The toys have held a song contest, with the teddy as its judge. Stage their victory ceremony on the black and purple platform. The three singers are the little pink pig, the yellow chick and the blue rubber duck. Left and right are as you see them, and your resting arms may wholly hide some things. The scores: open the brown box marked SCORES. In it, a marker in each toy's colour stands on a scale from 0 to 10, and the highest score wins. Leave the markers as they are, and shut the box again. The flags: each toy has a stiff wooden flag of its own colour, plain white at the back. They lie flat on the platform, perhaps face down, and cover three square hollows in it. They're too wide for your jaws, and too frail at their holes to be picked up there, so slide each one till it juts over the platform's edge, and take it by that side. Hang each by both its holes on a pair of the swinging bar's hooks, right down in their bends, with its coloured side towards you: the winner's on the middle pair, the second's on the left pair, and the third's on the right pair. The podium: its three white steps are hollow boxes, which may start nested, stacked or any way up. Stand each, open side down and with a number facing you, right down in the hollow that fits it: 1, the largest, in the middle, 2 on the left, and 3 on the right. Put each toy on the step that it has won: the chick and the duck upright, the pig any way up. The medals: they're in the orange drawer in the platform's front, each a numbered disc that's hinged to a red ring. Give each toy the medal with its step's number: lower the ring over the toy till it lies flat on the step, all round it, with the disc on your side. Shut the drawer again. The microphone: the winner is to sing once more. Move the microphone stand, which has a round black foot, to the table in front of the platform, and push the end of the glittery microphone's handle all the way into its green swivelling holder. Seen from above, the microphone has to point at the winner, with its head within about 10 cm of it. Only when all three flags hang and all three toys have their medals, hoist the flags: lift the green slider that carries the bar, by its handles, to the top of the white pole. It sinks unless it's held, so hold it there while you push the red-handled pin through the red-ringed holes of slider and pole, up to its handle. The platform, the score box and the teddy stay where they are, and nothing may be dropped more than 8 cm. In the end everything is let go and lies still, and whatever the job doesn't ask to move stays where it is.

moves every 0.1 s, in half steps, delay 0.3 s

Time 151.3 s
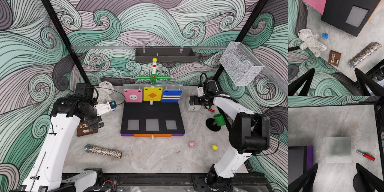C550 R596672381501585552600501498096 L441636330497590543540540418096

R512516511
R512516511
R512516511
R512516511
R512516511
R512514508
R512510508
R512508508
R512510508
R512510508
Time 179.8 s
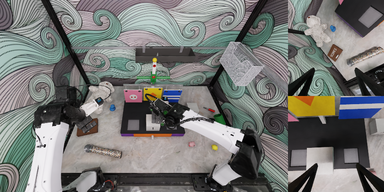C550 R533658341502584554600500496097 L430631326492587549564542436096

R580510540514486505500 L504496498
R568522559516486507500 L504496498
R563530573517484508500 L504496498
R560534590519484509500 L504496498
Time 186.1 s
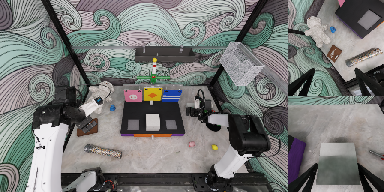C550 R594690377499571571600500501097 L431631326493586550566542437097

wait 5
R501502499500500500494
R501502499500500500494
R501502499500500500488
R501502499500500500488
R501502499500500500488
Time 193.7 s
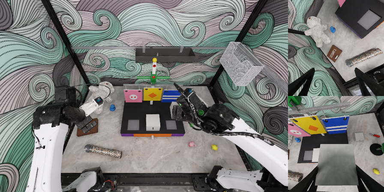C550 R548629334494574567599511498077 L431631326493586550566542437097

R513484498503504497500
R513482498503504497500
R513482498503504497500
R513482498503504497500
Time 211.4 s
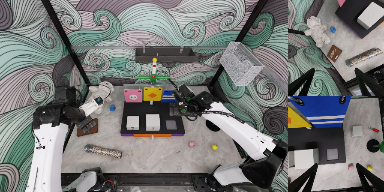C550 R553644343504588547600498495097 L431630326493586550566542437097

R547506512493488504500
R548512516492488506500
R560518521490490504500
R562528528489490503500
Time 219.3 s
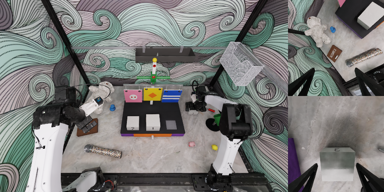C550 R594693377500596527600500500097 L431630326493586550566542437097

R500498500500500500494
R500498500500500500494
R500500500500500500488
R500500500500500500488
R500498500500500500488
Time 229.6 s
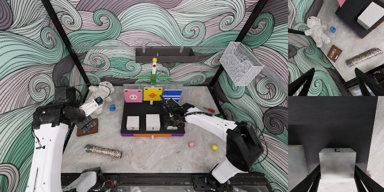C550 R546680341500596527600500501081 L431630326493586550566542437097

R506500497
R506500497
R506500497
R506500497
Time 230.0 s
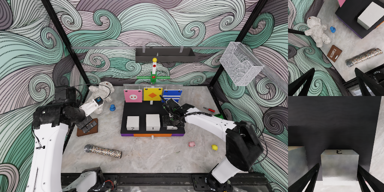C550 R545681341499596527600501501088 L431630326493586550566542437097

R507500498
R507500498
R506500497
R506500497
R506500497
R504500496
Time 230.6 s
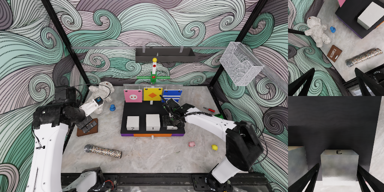C550 R545681341499596527600501501088 L431630326493586550566542437097

R504500496
R504500496
R506500497
R504500496
R506486494 L502522521500490494500
R504470493 L507542542500482489500
R504456493 L507562562500474483500
R500454497 L504548556502478486500
R500444497 L502544562505474486493
R503440494 L503542566508470486493
R503428494 L506554575508468483495
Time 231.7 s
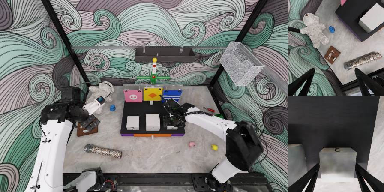C550 R546680340500597525600500501088 L432637330495588547572536441097

R501438496 L503544558507474487500
R522438488504506504500 L503542561507472487495
R543438478504512504500 L503542566510472487495
R560430474504516507500 L506558575507468484500
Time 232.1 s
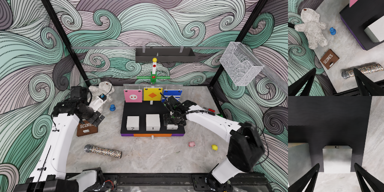C550 R546674340500597525600500501088 L433646338496588547581530450090

R549444478503514506500 L503548558504474487500
R553454470502514504505 L501544559507474487495
R559460465499516504505 L503542564510472487495
R573452461500520506500 L507556571508468483500
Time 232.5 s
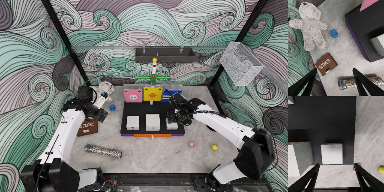C550 R552665339499596529600502497088 L434654346497588546589524461086

R557454469503516506500 L507548556504474487500
R556456468503516506500 L506548558505474486500
R559460465500516506500 L506546564508472486495
R573456461500518506500 L506558572507468484500
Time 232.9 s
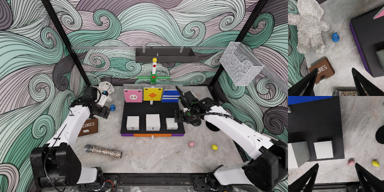C550 R561659336499595530599505489092 L435662355497588547595518473082

R554462466499514504500 L507548556505476489500
R546462466499510504505 L506544555507474487500
R540464469499508504505 L504536556510476487500
R543460475502510504500 L504540559508476488500
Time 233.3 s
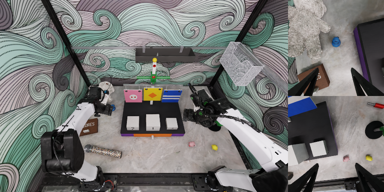C550 R571653333499595533597509478092 L436670363498588547598510485078

R538454478506508506500 L506540555505478489500
R522460485507502504500 L505518544507484493500
R517466488506500503500 L502506541510488496500
R511472491504500501500 L500504538510492498500
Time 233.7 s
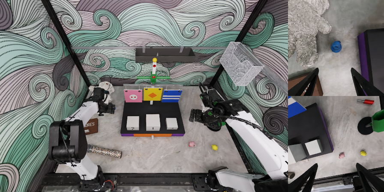C550 R578650329499595531595510472097 L436679369498589546600504496078

R511472491 L499510535508494500500
R508472494 L502512530506496500500
R506474494506500503500 L502510527
R503476497506500503500 L501508525
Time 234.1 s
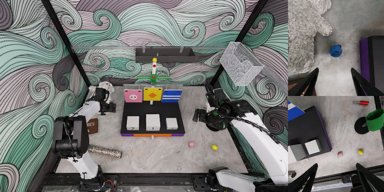C550 R581647327499595531595511470097 L437682373499588547600501502078

R500478497506500503500 L501510525
R500478497506500503500 L501512525
R501478499507500501500 L501508523
R501478499507500501500 L500502520
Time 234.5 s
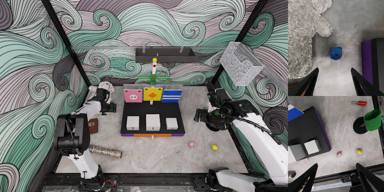C550 R582647327500595531595510469097 L437684374499588548600500503078

R501478499507500501500 L502496518
R500478500506500503500 L500496517
R500478500 L500496517
R500482500 L502498516
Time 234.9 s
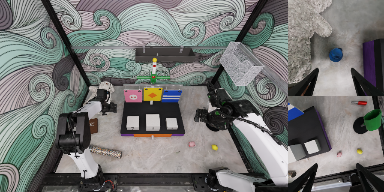C550 R582647327499595531595511469097 L437686375499588548600500503078

R500486497 L502498516
R500486497 L500498514
R501488499 L500498514
R501488499 L500498514
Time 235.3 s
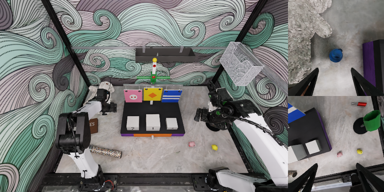C550 R582646327499595532594511469097 L437686376499588548600500503078

R500488500 L500498514
R500488500 L500498514
R500488500 L502498513
R500488500 L502500507
R500488500
R500488500
R500488500
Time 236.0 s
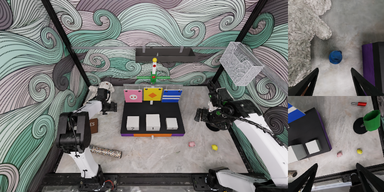C550 R582645327499595532594511469097 L437686377499587549600500502078

R500490500
R500496497
R501500499
hold
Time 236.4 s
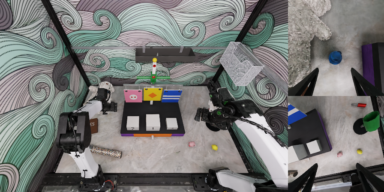C550 R582644327499594533594512470097 L437685377498587550600500503078

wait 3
L502510507
L502520513
L502530518
L502530521
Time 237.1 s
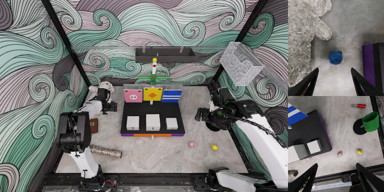C550 R582644327498594534594512470097 L437686377498587550600501503078

L501526523
L501518523
L500514520
L500506514
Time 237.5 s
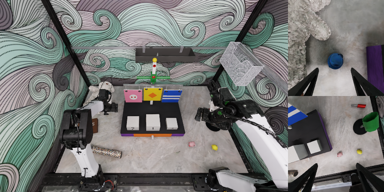C550 R582644327498594534594512470097 L437691379498588548600501503078

L500506511
L500506511
L500510511
L500512511
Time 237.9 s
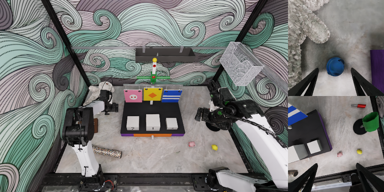C550 R582644327498594534594512470097 L437694381498587549600501503078

L500510508
L502504507
L500500506
L500496506
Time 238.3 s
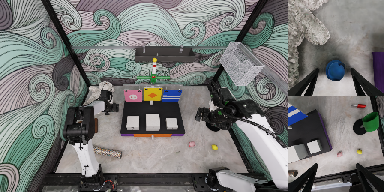C550 R582644327498594534594512470097 L437696383498587549600501503078

L500498503
hold
hold
hold
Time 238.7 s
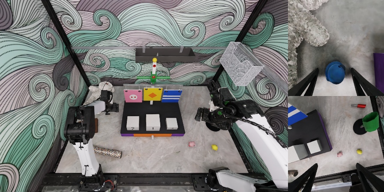C550 R582644327498594534594512470097 L437697383498587549600501503078

hold
L500500500500500500495
L500500500500500500495
L500500500500500500494
L500500500500500500494
L500500500500500500494
L500500500500500500494
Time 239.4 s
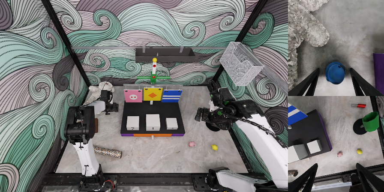C550 R582644326499594534594512470097 L437696384498587550600501503073

L500500500500500500494
L500500500500500500494
L500500500500500500494
L500500500500500500494
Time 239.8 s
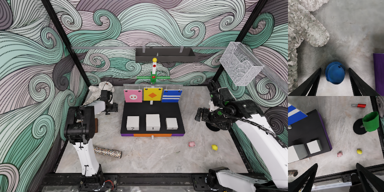C550 R582644326499594534594512470097 L437696384498587550600501503065

L500500500500500500494
L500500500500500500494
L500500500500500500494
L500500500500500500494
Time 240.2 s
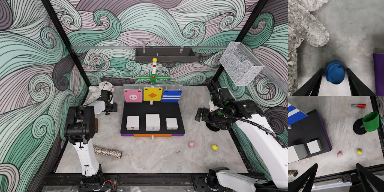C550 R582644326499594534594512470097 L437696384498587550600501503057

L500500500500500500494
L500500500500500500494
L500500500500500500494
L500500500500500500494
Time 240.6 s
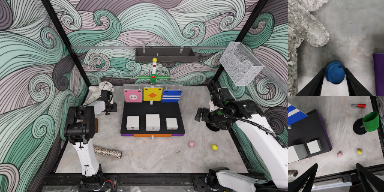C550 R582644326499594534594512470097 L437696384498587550600501503048

L500500500500500500494
L500500500500500500494
L500500500500500500495
L500500500500500500495
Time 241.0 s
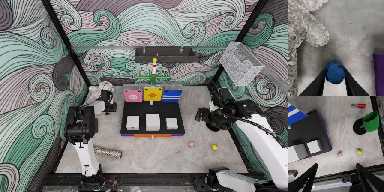C550 R582644326499594534594512470097 L437696384498587550600501503042

L500500500500500500507
hold
hold
hold
L500476500
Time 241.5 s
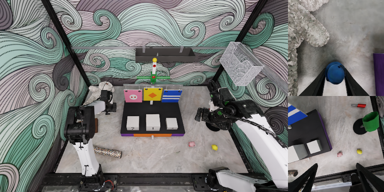C550 R582644326499594534594512470097 L437696384498587550600501503042

L500452500
L505432463499504501500
L508416425499508501500
L513406379499514501500
L516408355497518500500
L526422348497522500500
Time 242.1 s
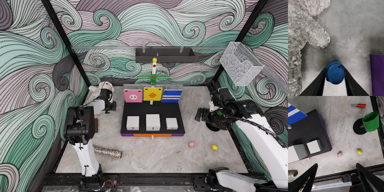C550 R582644326499594534594512470097 L437692383498587550600501503042

L537436348493526499500
L559448357491530497500
L573454365491534497500
L595464377490538499500
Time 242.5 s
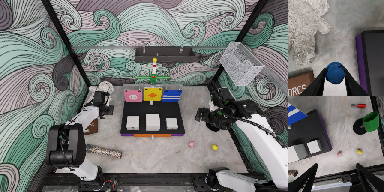C550 R582644326499594534594512470097 L439676364499585553600502497042

L606470386487538499500
L622478398487540499500
L626482408486538500500
L627478416490536502500
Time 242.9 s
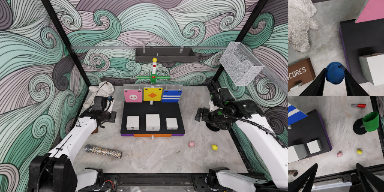C550 R582644326499594534594512470097 L452666347508584554598503480042

L626466426493532502500
L623460435496530502500
L620462438496530502500
L617474443496528504500
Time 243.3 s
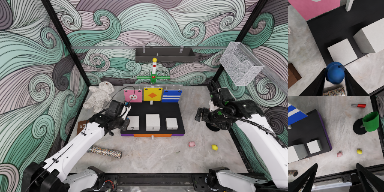C550 R582644326499594534594512470097 L476662334522586546589501455042

L615478446494528506500
L611484465496526504500
L606486479496524504500
L596496500497522506500
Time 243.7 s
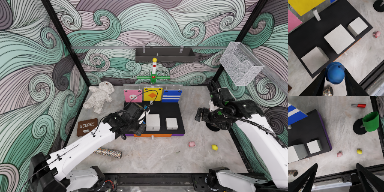C550 R582644326499594534594512470097 L500655325533585541577501437042

L594504512499522504500
L587514530499522504500
L587520542497522503500
L588522556499522501500
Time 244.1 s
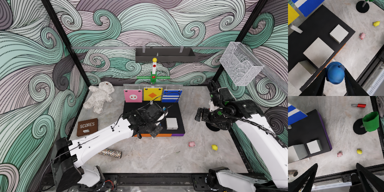C550 R582644326499594534594512470097 L518653322537586535568500427042

L585526564499522499500
L579528565499522499500
L574528568497520500500
L548530546497516500500
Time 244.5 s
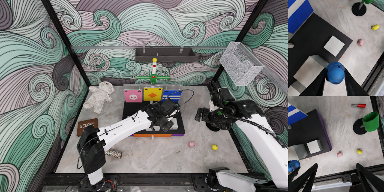C550 R582644326499594534594512470097 L536658331538587532561502421042

L522534521496514502500
L497540497494510503500
L496540496497508500500
L493538496497506500500
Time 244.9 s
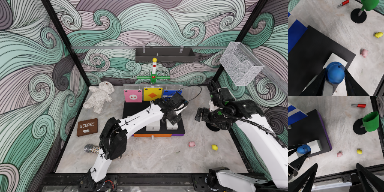C550 R582644326499594534594512470097 L549663342541586530555502417042

L494524497
L499504501
hold
L496502499
